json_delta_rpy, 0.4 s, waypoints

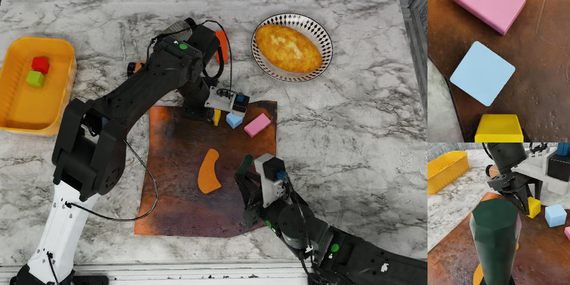R 214 -69 120, 76 57 -31, 52 -82 -24, 12. L 392 -13 26, -11 -35 -93, -96 29 0, 29. Camera 4 3 863, 36 -2 -93, -1 -100 2

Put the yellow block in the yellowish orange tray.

{"right": {"position": {"x": -40.7, "y": 16.3, "z": -23.3}, "rotation": {"roll": -13.1, "pitch": 31.4, "yaw": -0.7}, "grip": 0.00}, "left": {"position": {"x": -2.5, "y": 3.4, "z": 30.7}, "rotation": {"roll": 0.2, "pitch": -0.1, "yaw": 1.0}, "grip": 0.00}}
